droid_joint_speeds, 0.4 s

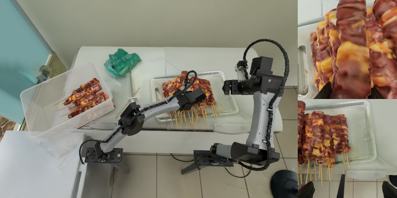R joints -12 76 99 -85 -5 -12, 272 -350 306, 47 -1 -88, 2 -100 2, 93. L joints -64 133 122 -53 -35 -47, 328 -138 128, 68 -7 -73, -14 -99 -4, 50. Camera -151 34 973, 47 3 -88, 3 -100 -2

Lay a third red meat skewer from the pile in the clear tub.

[0.00, 0.00, 0.00, 0.00, 0.00, 0.00, 0.00, 0.00, -0.01, -0.01, 0.00, 0.00, 0.00, 0.51]
